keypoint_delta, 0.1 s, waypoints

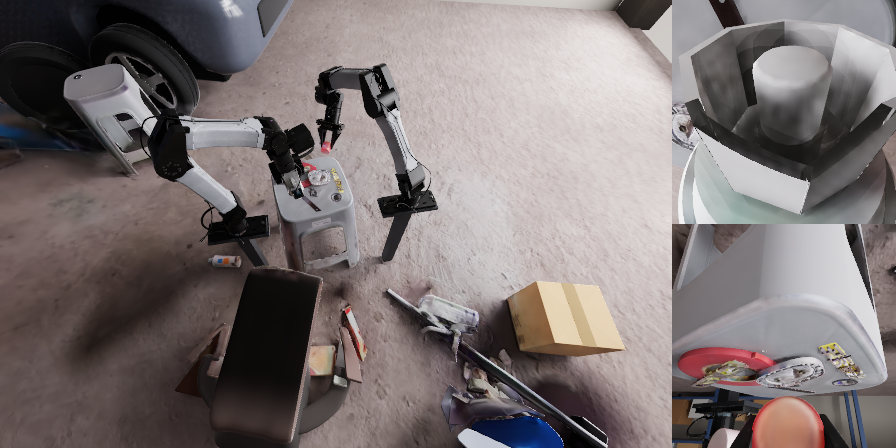R -41 740 816, -20 83 -53, 94 3 -33, 36. L -164 710 617, 0 97 26, -92 11 -39, 54. Camera 820, -1 86 52, 100 1 0

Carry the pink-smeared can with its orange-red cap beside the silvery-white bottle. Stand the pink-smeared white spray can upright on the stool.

R515435491572539563502534583 L508490561587501452507505430
